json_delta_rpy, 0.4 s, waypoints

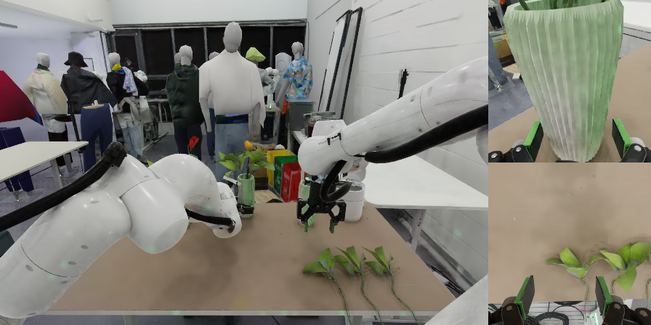R 420 -249 127, -5 3 -100, -6 -100 -2, 75. L 729 -21 51, 74 -57 -35, -61 -79 0, 82. Camera -304 -32 606, 94 1 -33, 1 -100 -1

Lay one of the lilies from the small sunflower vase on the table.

{"right": {"position": {"x": 37.7, "y": 8.7, "z": 31.9}, "rotation": {"roll": 2.4, "pitch": -10.8, "yaw": 12.5}}, "left": {"position": {"x": 12.6, "y": -8.9, "z": -4.7}, "rotation": {"roll": -0.1, "pitch": 0.1, "yaw": 0.3}, "grip": 0.52}}
